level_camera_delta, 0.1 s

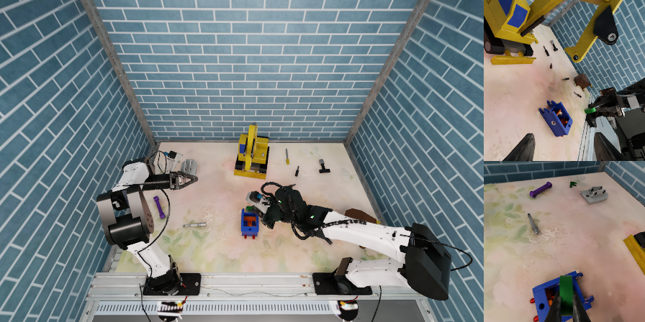R 48 701 349, -74 55 38, 38 -12 92, 12. L -183 657 455, 94 23 26, 33 -79 -51, 58. Camera 874, 1 77 64, 100 -1 0

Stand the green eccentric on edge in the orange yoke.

R504518505483524490488 L497499502498498499501
